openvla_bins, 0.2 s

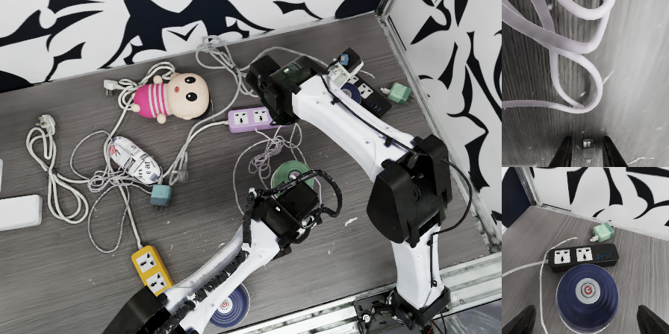R 186 -160 711, 69 -29 66, 58 77 -27, 88. L 33 162 745, -2 30 95, 34 90 -28, 28. Camera 772, 1 -31 -95

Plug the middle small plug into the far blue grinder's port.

128 128 128 128 128 128 255 128 128 127 129 130 128 0
